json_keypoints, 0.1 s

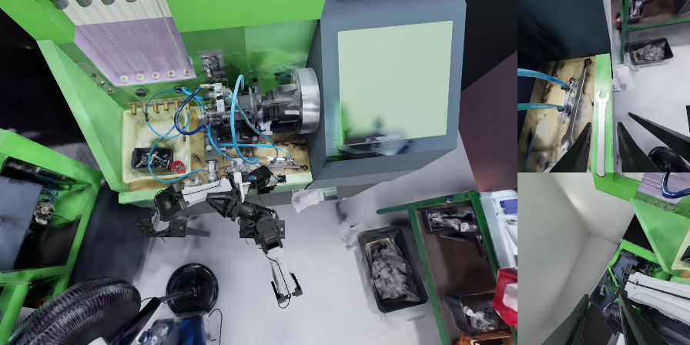R 71 -64 456, 26 92 28, 41 16 -90, 42. L 207 -279 103, 22 -64 -74, -98 -12 -18, 36. Camera -57 -218 1265, 25 1 -97, 1 -100 0
{"right": {"points": [39.9, -175.1, 422.4, 58.3, -69.2, 484.0, 83.9, -59.4, 428.4]}, "left": {"points": [181.3, -202.8, 192.3, 180.1, -282.4, 98.2, 234.7, -275.7, 108.5]}}

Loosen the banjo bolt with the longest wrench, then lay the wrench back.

{"right": {"points": [39.8, -175.0, 422.3, 58.1, -69.1, 484.2, 84.0, -59.3, 427.9]}, "left": {"points": [180.7, -203.6, 188.5, 179.1, -283.1, 94.3, 233.9, -276.6, 104.6]}}
